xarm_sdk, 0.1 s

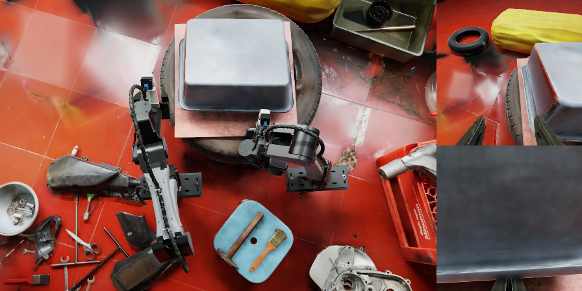R 237 -73 259, 98 -11 -15, -12 -99 -2, 4. L 258 268 459, 90 -1 -44, -2 -100 -2, 55. Camera -159 97 1549, 22 -1 -98, -5 -100 0
right.set_servo_cartesian([236.7, -73.3, 259.3, -172.1, -81.1, -14.7])
right.set_gripper_position(40)
left.set_servo_cartesian([257.8, 267.6, 458.9, -177.8, -63.9, -2.9])
left.set_gripper_position(501)

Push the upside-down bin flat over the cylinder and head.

right.set_servo_cartesian([223.5, -86.3, 248.1, -182.8, -74.8, -5.8])
right.set_gripper_position(48)
left.set_servo_cartesian([257.9, 269.4, 459.5, -179.6, -63.6, -0.2])
left.set_gripper_position(508)
